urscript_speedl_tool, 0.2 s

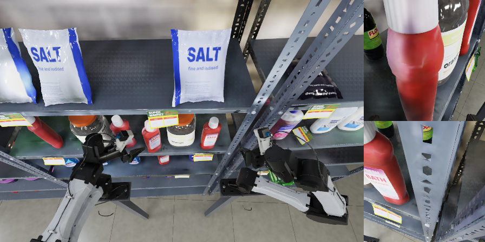R 281 696 309, -33 56 76, 92 2 38, 83. L -175 758 349, 80 30 52, 54 2 -84, 73. Camera 1302, 1 86 52, 100 -2 0

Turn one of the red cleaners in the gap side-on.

speedl(in_tool([0.000, 0.000, 0.000, 0.00, 0.00, 0.00]), a=5) # right
rq_move(26) # right
speedl(in_tool([0.049, 0.011, 0.095, -0.09, 0.06, 0.08]), a=5) # left
rq_move(55) # left
